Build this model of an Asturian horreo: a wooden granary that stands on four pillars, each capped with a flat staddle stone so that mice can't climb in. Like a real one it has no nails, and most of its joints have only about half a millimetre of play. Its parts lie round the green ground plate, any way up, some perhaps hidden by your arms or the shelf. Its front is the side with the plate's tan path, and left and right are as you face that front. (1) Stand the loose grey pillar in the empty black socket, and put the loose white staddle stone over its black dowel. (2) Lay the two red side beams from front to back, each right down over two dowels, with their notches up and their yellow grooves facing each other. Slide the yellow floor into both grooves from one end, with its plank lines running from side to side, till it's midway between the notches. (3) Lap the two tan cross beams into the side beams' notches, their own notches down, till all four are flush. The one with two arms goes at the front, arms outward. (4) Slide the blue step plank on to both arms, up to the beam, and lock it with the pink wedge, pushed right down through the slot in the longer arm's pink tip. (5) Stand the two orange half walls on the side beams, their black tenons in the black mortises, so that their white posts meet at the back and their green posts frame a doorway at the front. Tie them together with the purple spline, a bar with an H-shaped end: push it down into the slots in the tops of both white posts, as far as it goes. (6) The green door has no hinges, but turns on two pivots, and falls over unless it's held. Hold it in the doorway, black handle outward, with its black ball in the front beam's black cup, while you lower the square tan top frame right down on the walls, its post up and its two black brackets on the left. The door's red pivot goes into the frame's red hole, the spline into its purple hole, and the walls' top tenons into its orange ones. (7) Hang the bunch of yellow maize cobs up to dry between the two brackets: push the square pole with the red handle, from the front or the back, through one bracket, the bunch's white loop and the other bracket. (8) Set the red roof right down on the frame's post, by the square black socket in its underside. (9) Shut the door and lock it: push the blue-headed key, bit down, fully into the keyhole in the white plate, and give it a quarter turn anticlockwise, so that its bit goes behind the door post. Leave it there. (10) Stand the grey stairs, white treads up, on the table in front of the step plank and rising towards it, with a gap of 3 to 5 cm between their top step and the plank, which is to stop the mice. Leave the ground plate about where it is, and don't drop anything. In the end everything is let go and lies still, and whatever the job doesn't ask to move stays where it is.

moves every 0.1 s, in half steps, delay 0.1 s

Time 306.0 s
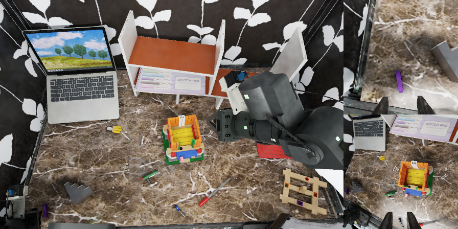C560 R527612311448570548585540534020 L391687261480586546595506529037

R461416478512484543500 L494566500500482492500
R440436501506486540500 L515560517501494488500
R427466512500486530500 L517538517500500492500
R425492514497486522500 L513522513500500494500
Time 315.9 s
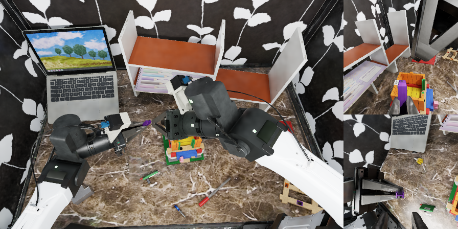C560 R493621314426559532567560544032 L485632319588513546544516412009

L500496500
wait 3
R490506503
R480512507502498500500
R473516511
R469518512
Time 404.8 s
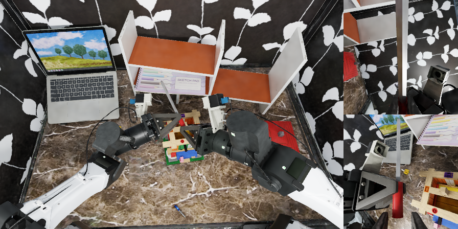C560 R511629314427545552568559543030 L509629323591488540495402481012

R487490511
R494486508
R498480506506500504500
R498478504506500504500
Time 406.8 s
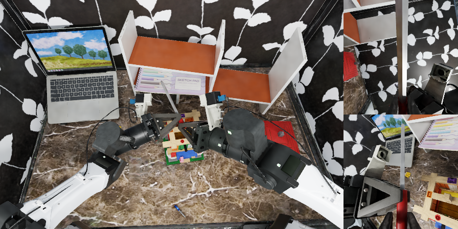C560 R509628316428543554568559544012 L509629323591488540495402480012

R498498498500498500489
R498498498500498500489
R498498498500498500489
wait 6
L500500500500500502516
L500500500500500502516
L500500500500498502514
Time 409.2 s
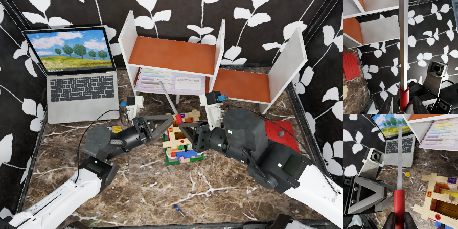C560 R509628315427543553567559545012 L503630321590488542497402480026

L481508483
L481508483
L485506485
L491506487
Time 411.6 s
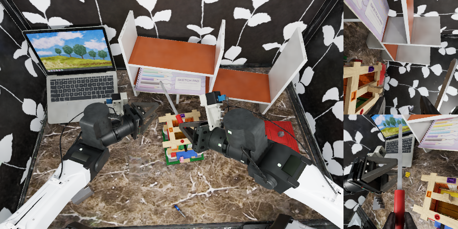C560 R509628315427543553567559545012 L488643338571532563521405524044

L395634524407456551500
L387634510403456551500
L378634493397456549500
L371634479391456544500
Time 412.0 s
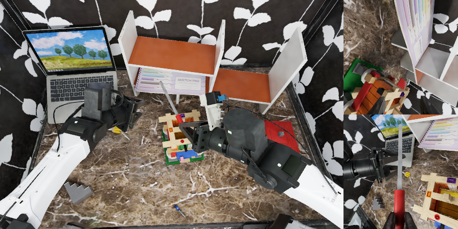C560 R509628315427543553567559545012 L472658346546569556529429564044

L368634465388452540500
L368630453386450536500
L376626453394452530500
L382620458400454527500
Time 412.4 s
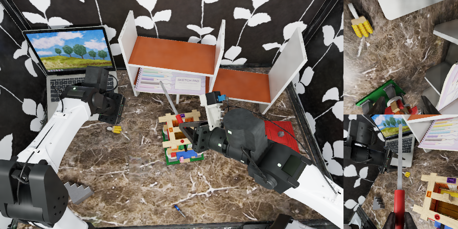C560 R509628315427543553567559545012 L453676348523594525517471594044

L413612471429466520500
L445602485453476513500
L478584469468490508500
L494568468476496505500
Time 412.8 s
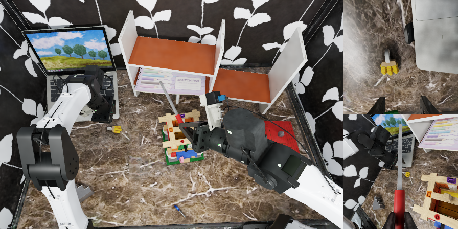C560 R509628315427543553567559545012 L442692349515599505504495600044

L500548468480500505500
L500538468480500505500
L500530472482500505500
L498526470482498505500
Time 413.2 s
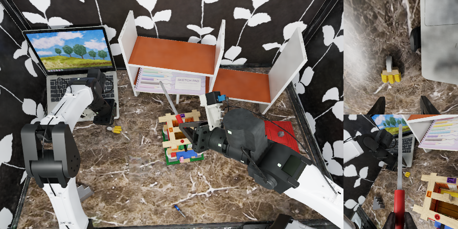C560 R509628315427543553567559545012 L442694349515599504503495600044

L498526470482498505500
L498526468482500505500
L498524468482500503500
L500516472484500503500
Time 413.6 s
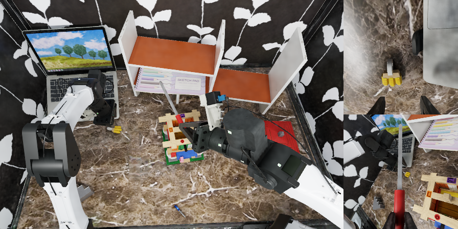C560 R509628315427543553567559545012 L441697347514599501503499600044

L501506482490500501500
L503500490
L504496498
L504496502
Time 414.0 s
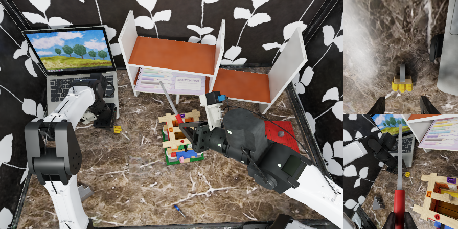C560 R509628315427543553567559545012 L441698345513599496502504600044

L504496502
L502496504
L500496504
L500496504
L500496504
L500496504
L500496504
L500496504
L502510504
L504522504
L506530504
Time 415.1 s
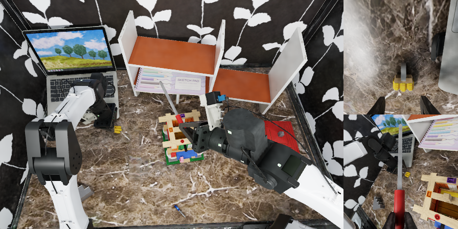C560 R509628315427543553567559545013 L441698345513599496503503600044

L508536500
L508536500
L506534500
L504534500
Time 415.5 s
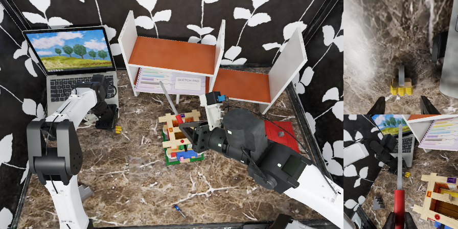C560 R509628315427543553567559545013 L442701345513599497503502600044

L504536500
L504536498
L504534498
L504528496
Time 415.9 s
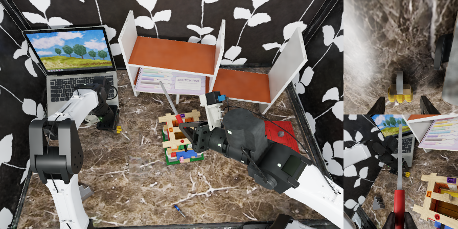C560 R509628315427543553567559545013 L442704345513599497503502600044

L502522498
L502518496
L502518496
L502518496
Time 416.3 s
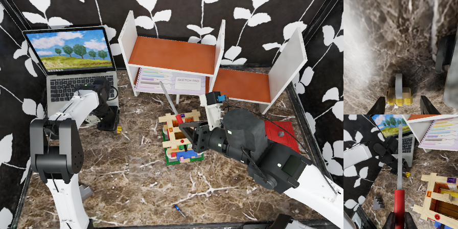C560 R509628315427543553567559545013 L442704346513599498503502600044

L502518496
L502516496
L502510496
L502504498
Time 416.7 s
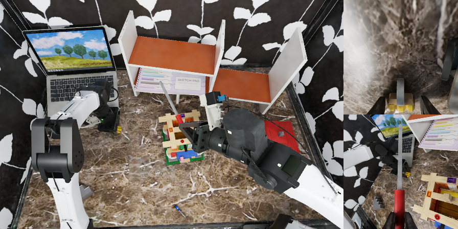C560 R509628315427543553567559545013 L443706345513599496503503600044

hold
L502500500502502498474
L500500500502500498474
L500498496500500500483
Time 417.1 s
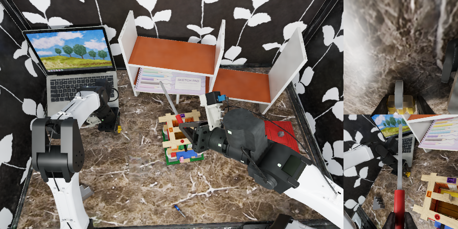C560 R509628315427543553567559545013 L443706346513599498503502600032

L500498494498500500487
L500498494498502500487
L500498494498502500487
L500498494
L500498494
L500498494
L500498494
L500498494
L500498494
L500498494
L500498494
L500498494
L500498494
L500498496
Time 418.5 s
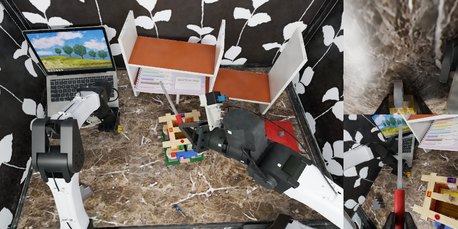C560 R509628315427543553567559545013 L443706346513599498503502600032

hold
hold
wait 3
L500500504
L500500508
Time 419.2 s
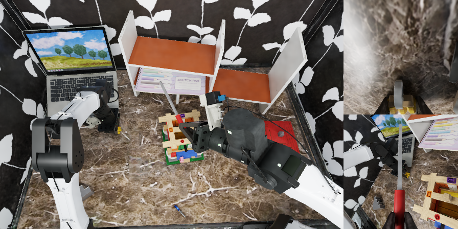C560 R509628315427543553567559545013 L443706344513599495503505600032

L499500510
L499500510
L504472508504504496490
L508444506504512494490
L521430519525540485490
L532418542549566477490
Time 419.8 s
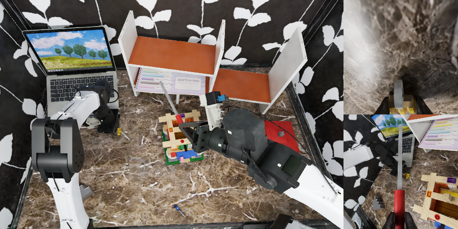C560 R509628315427543553567559545013 L443704342515599492509506599032

L544430544568586474490
L548450543576596472490
L550468539577596476490
L552470539581596478490
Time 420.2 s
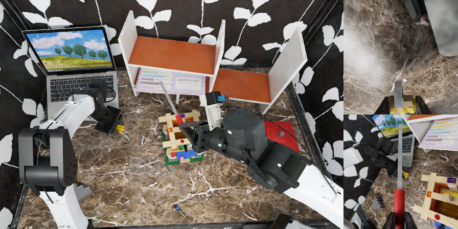C560 R509628315427543553567559545013 L450698341530595506547480586032

L552462541587594481490
L554452543591594481490
L558444543597592483490
L560442541599590485490
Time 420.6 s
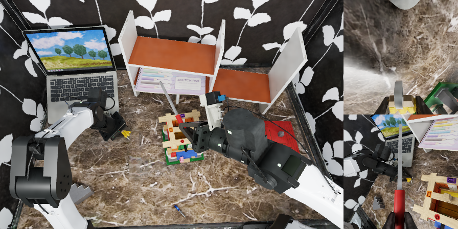C560 R509628315427543553567559545013 L457698340545588517574453548032

L562438533601588485490
L564432532605586486490
L565428528609584488490
L565424524611582488490
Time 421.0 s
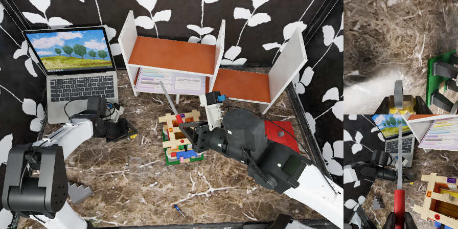C560 R509628315427543553567559545013 L466695337560576525579438497032

L565418520615580488490
L565416518617580486490
L562412509619576486490
L562410503619574484490
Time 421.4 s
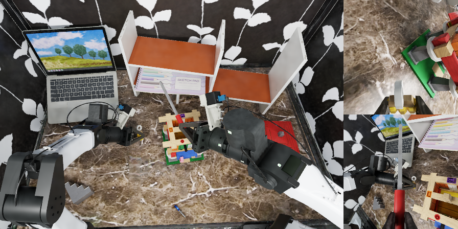C560 R509628315427543553567559545013 L475690335574561528564446446032

L560408495621572485490
L559406489621570483490
L553408489617562482490
L547412487611556482490
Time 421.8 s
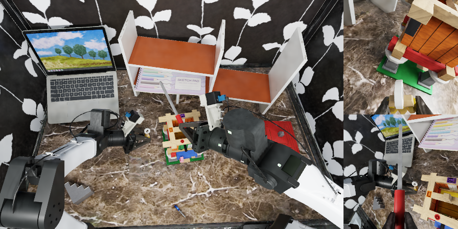C560 R509628315427543553567559545013 L483683330586544524538474411032

L552426499589540485490
L558440509571526486490
L560460509547518489490
L554476509529512490490
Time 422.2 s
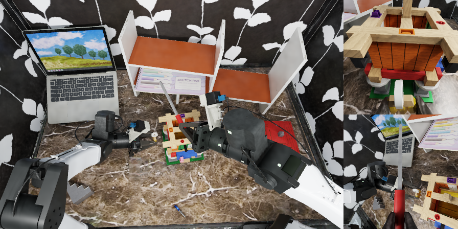C560 R509628315427543553567559545013 L492679326592534520521500402032

L533480516518506493490
L517484519512500493490
L505482522514498495490
L503482522514498495490
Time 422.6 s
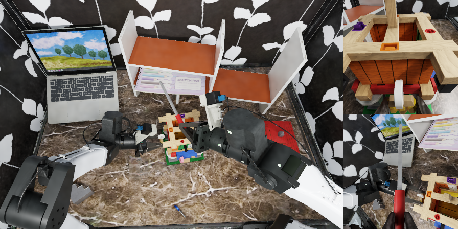C560 R509628315427543553567559545013 L495678325593532518518501402032

L503484520514498495490
L503484520514498495490
L501484518514500497490
L501486514512500497490
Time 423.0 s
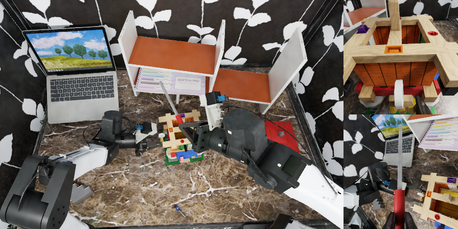C560 R509628315427543553567559545013 L496678327593530519519503402032

L501488510508500498490
L500490508506500498490
L500494506
L500494504
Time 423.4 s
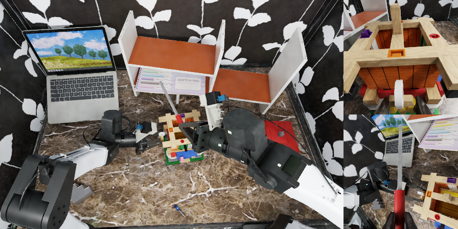C560 R509628315427543553567559545013 L496677328594529520519506402032

L500496504
L500496502
L500496502
hold
hold
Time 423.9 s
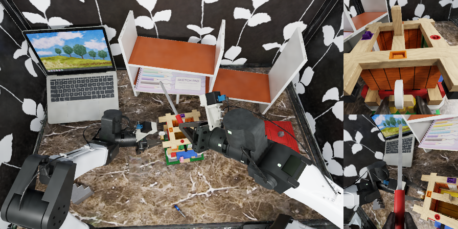C560 R509628315427543553567559545013 L496676328594529520519507402032

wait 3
L504500498
L510500499500500498490
L508500498
L506500500
L504502498
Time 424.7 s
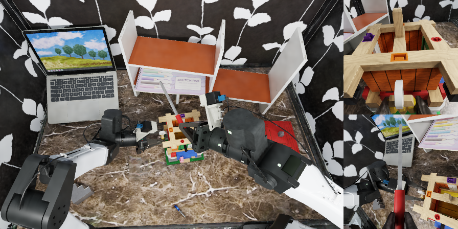C560 R509628315427543553567559545013 L496676328594528520519507402032

L504504498
L504504498
L504504496
L502504496
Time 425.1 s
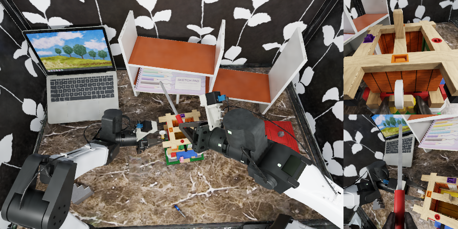C560 R509628315427543553567559545013 L497675328594528520519507402032

L500504496
L500506498
L498506496
L500504498
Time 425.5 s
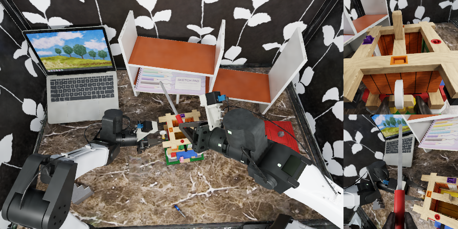C560 R509628315427543553567559545013 L497675328594527520519507402032

L498504498
hold
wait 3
R502508494494504500490
R503516486488506497490
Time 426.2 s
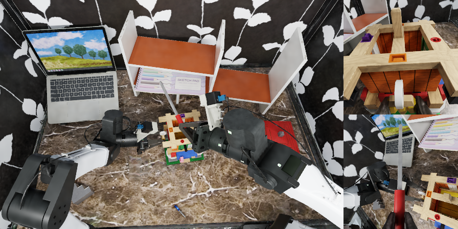C560 R509628315427543553567559545013 L497676328594528520519507402032

R503524476484508493490
R508530472482510491490
R510532464481512489490
R514532461479514487490
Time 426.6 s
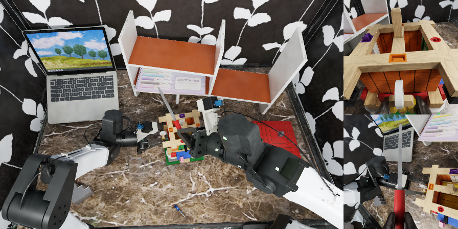C560 R508631311429549551570560540013 L497676328594528520519507402032

R519536451477518485490
R525538445475520483490
R531538438475524479490
R536538434477526475490
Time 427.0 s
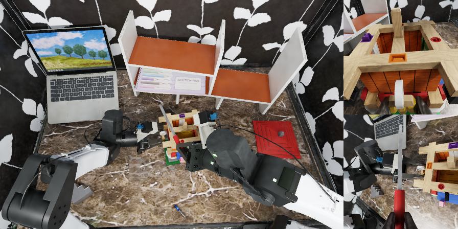C560 R508638300436561547576558529013 L497676328594528520519507402032

R534524456485522479490
R540522458489524477490
R546526456491528473490
R545528440498528466490
